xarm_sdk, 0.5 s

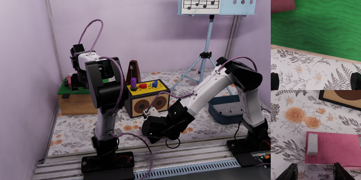R 108 120 65, 77 26 -59, 41 -90 14, 34. L 306 384 182, 56 8 -82, 10 -99 -3, 71. Camera -568 289 688, 84 -13 -52, -15 -99 1
right.set_servo_cartesian([107.9, 120.3, 65.1, 166.6, -52.8, 35.4])
right.set_gripper_position(306)
left.set_servo_cartesian([306.1, 383.8, 181.6, -178.0, -34.7, 4.4])
left.set_gripper_position(645)

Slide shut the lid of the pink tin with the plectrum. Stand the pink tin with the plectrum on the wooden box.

right.set_servo_cartesian([107.9, 120.4, 65.1, 166.6, -52.8, 35.5])
right.set_gripper_position(307)
left.set_servo_cartesian([284.4, 316.6, 211.9, -179.3, -29.1, -8.5])
left.set_gripper_position(653)
